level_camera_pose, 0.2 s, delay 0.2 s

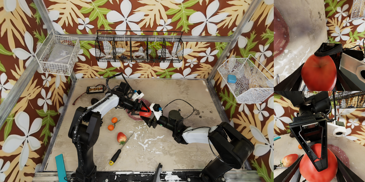R 61 722 418, -83 15 54, 55 0 84, 72. L 56 722 422, 87 45 -20, 40 -89 -22, 67. Camera 885, 1 78 63, 100 -1 0
R515681355417515554555500584072 L514680356587545480540411478067

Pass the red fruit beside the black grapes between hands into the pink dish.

R515680355417515554555500584067 L514680356587544480540411478096
